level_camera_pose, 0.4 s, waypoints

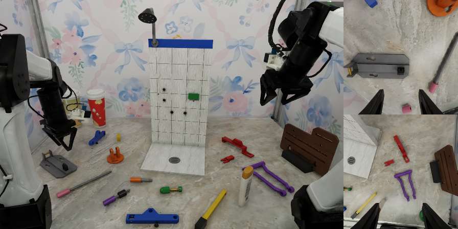R 292 205 575, -6 88 47, 99 0 13, 61. L -357 377 616, 3 100 5, 82 1 -57, 49. Camera 484, 0 40 92, 100 -1 0
R573551394494588547599500513061 L411594404503600505582501443049

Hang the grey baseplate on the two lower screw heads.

R573551394494588547599500513060 L409601402501600500581499441048
